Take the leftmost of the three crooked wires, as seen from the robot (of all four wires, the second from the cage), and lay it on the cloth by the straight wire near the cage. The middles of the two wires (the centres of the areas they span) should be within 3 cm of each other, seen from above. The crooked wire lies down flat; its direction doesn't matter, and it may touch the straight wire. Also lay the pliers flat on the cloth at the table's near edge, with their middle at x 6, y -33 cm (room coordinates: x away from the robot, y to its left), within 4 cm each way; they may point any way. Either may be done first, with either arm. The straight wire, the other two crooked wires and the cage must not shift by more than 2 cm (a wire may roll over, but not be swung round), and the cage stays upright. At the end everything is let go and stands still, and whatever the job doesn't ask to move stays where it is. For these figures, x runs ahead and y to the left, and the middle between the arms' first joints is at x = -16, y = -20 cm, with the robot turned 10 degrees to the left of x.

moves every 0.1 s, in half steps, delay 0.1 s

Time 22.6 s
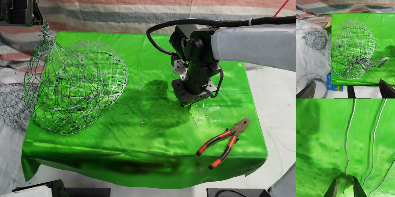C560 R531635320500600499593500536022 L443563320502588548600498499092

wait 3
R500500500500500500495
R500500500500500500495
R500500500500500500492
R500500500500500500492
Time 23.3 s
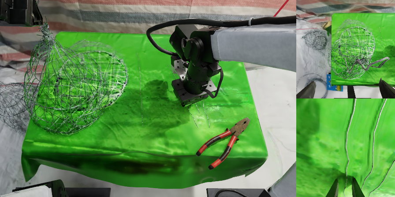C560 R531635320500600499593500536015 L443563320502588548600498499092

R500500500500500500493
R498500501500500500495
R500500500500500500495
R500500500500500500495
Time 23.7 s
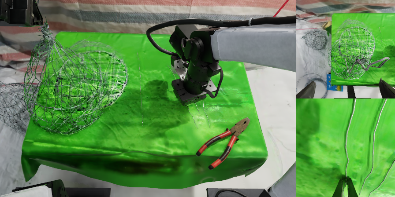C560 R531635320500600499593500536002 L443563320502588548600498499092

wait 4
R500500500500500500506
hold
hold
hold
R493460516509500504500
R484420531518500510500
R484422534518500510500
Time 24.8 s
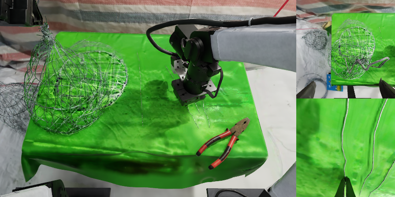C560 R532634319500600498593500536001 L443563320502588548600498499092

R481432538521500511500
R488456526514500508500
R492470517509500504500
R492472517508502505500
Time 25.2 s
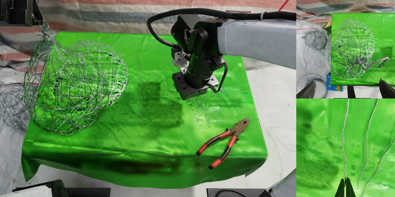C560 R530629322498600503593501537001 L443563320502588548600498499092

R492472517508502505500
R492472517509502504500
R492472517509502504500
R492472517508502505500
R493472519508502505500
R493472519508502505500
R493472519509502504500
R493470519509502504500
R493472519508502505500
R493472519508502505500
R493472519509502504500
R493472519509502504500
R493472519508502505500
R495472518508502505500
R493470519509502504500
R493472519508502505500
R493472519508502505500
R493472519509502504500
R493472519509502504500
R493472519508502505500
R463470521507510503500
R434470523504518502500
R409472529503524501500
R432484524499526498500
R435488524499530498500
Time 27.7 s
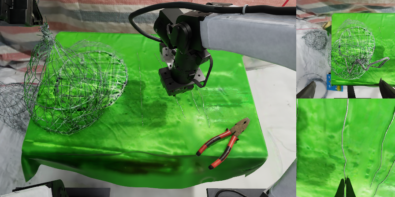C560 R518627323498600502594501533001 L443563320502588548600498499092

R429488526498532497500
R414488526499534498500
R437490523502528499500
R453506520502526499500
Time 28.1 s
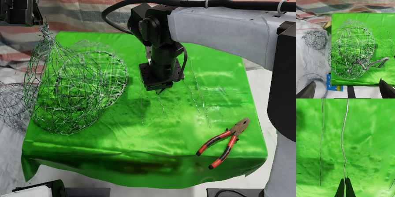C560 R507627325500600499597500522001 L443563320502588548600498499092

R461516520502522499500
R464522518502518499500
R475524513502514499500
R486518516504510500500
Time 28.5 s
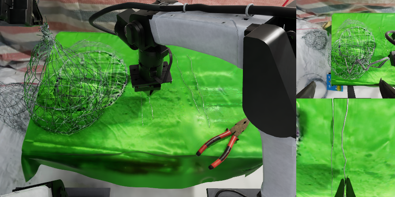C560 R503632325502600496599498516001 L443563320502588548600498499092

R488516519507508503500
R492516514506506501500
R500520507502506499500
R506526501498506497500
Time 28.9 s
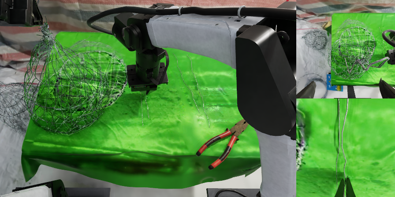C560 R501633327499600500599501514001 L443563320502588548600498499092

R506528501498506497500
R506528501500504496500
R504520502
R506518501
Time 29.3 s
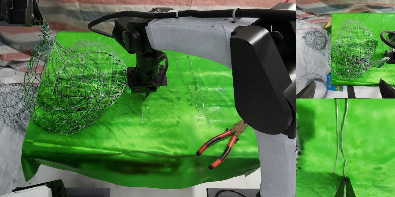C560 R501635327500600499599500514001 L443563320502588548600498499092

R506518501
R506518501
R506518501
R506518501
R506518501500504496500
R506518501500504496500
R506518501
R506518501
R506518501
R506518501
R506518501
R506518501
R506518501500504496514
R506518501500504496512
R508518502500504496507
R513518501497504495500
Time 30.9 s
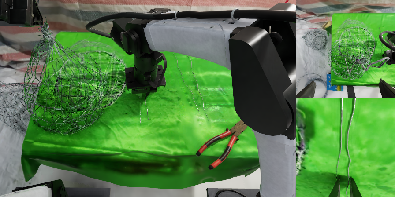C560 R500635327499600500599501514013 L443563320502588548600498499092

R513518501497504495500
R512518500497504495500
R503476512506504501500
R493432523514504508500
R513392518525504506516
R531352516536504508516
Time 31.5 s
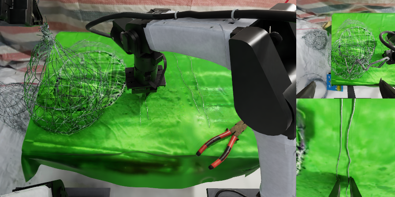C560 R500634327499600500599501514017 L443563320502588548600498499092

R549326510543506508523
R564332500543506504516
R570352494539504499523
R573362492537504495517
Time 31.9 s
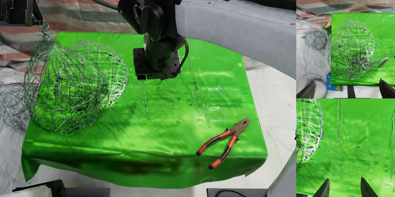C560 R507608326495598521599503513052 L443563320502588548600498499092

R554404496527504495508
R533442503519504497500
R520474506510502496500
R517486504
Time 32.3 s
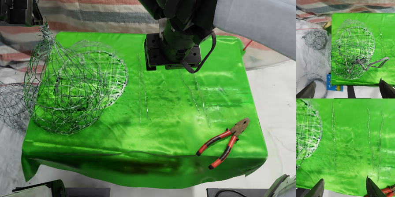C560 R512597325496595531599500512059 L443563320502588548600498499092

R514484503
R513484501
R513484501
R513484501
R513484501
R513484501
R510484501
R508484502
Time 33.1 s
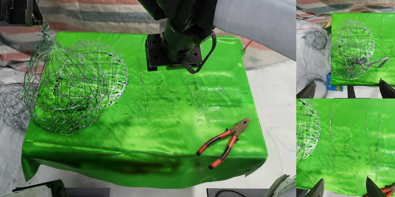C560 R513597325497595532599499513059 L443563320502588548600498499092

R506488501
R504490502
R504492502
R504492502
R504492502
R504492502
R504492502
R504492502
R504494502
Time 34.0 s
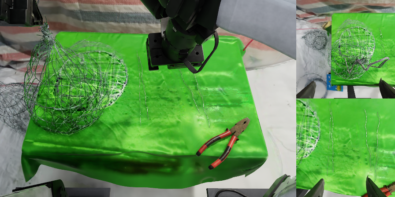C560 R513596325497594533599499513059 L443563320502588548600498499092

R503496501
hold
hold
hold
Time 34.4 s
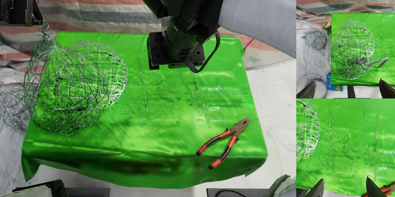C560 R513596325497594533599499513059 L443563320502588548600498499092

hold
hold
hold
hold
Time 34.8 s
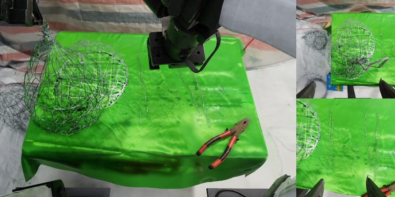C560 R514596325497594533599499512059 L443563320502588548600498499092

hold
hold
hold
hold
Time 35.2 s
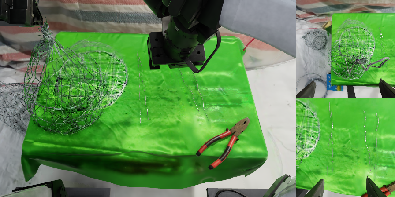C560 R514596325497594533599499512059 L443563320502588548600498499092

done
